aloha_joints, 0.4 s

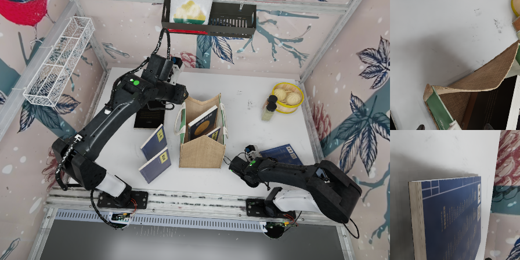R joints 50 74 22 -51 59 28, 180 -316 52, 57 -63 -52, 19 -52 84, 43. L joints -31 86 92 -53 5 -12, 346 88 291, 54 -42 -73, -41 -89 20, 44. Camera -147 23 889, 49 0 -87, 5 -100 3
[-0.544, 1.497, 1.608, -0.918, 0.090, -0.204, 0.47, 0.876, 1.288, 0.376, -0.888, 1.021, 0.481, 0.47]

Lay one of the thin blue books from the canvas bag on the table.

[-0.784, 1.663, 1.831, -1.139, -0.093, -0.038, 0.47, 0.993, 1.417, 0.424, -0.994, 0.893, 0.710, 0.47]
